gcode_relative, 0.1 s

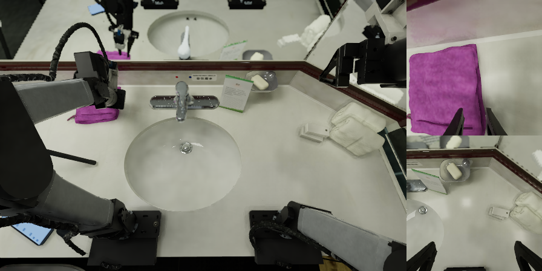R 278 -280 316, 46 -1 -89, -1 -100 0, 93. L 408 334 57, 49 28 -83, 1 -95 -32, 27. Camera 43 8 576, 39 0 -92, 0 -100 0

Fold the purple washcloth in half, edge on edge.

T2 G91 G1 X0.0 Y-0.4 Z0.1 A0.0 B0.0 C0.0 S26.9
